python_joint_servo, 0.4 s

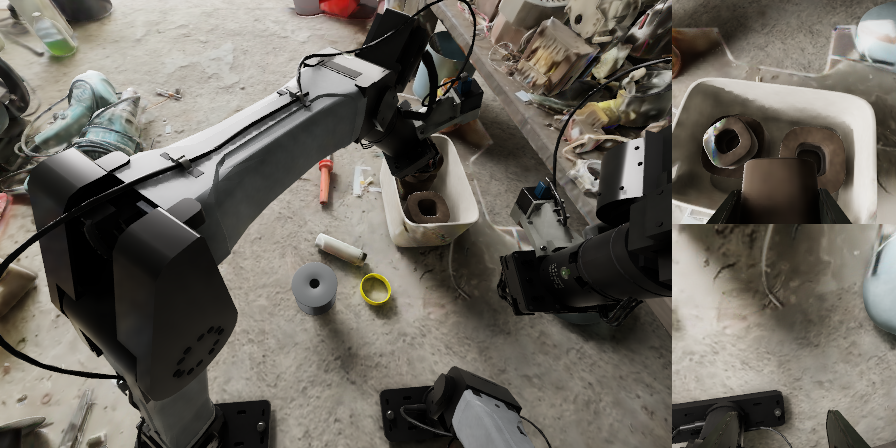R joints -26 59 65 -86 4 -24, 142 -274 193, 13 -14 -98, -5 -99 14, 52. L joints -37 115 105 -41 27 35, 373 -187 205, 18 -70 -69, -98 -18 -7, 42. Camera 58 -2 550, 49 -6 -87, -7 -100 3
right.servo_j([-0.458, 1.021, 1.129, -1.493, 0.072, -0.416])
right.gripper.move(0.052)
left.servo_j([-0.646, 2.009, 1.840, -0.715, 0.468, 0.604])
left.gripper.move(0.042)

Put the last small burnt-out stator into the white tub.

left.servo_j([-0.732, 2.077, 1.866, -0.620, 0.438, 0.539])
left.gripper.move(0.000)
